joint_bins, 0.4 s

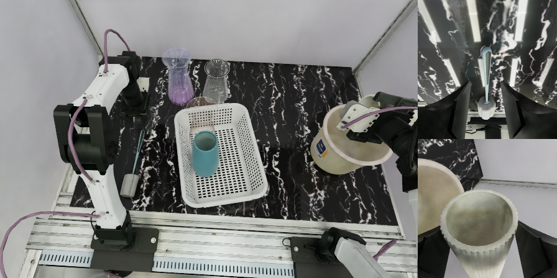R joints -14 57 61 -32 -18 -84, 327 -362 309, 89 11 -45, 46 -21 86, 76. L joints 1 121 101 -69 0 2, 378 321 90, 4 0 -100, -1 -100 0, 38. Camera -38 57 810, 45 1 -89, 6 -100 2

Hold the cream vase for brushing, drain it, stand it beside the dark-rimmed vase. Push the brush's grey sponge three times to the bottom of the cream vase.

150 116 93 167 181 97 104 128 127 127 130 128 129 116
